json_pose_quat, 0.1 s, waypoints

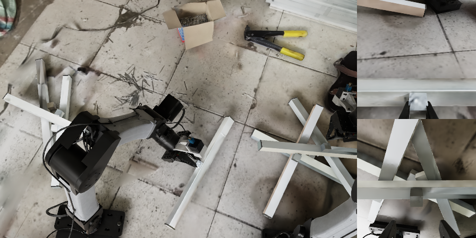R 294 -382 145, -16 10 -98, 6 -99 -11, 48. L 200 11 58, -37 -75 -55, -92 40 7, 17. Camera -21 38 921, 38 4 -92, 11 -99 0
{"right": {"position": [0.294, -0.382, 0.145], "rotation": [0.052, -0.995, -0.036, 0.078], "gripper": 0.048}, "left": {"position": [0.200, 0.011, 0.058], "rotation": [0.413, 0.496, -0.727, 0.235], "gripper": 0.017}}

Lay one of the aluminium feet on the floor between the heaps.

{"right": {"rotation": [0.053, -0.995, -0.034, 0.076], "gripper": 0.047}, "left": {"position": [0.201, 0.003, 0.058], "rotation": [0.435, 0.456, -0.728, 0.271], "gripper": 0.000}}
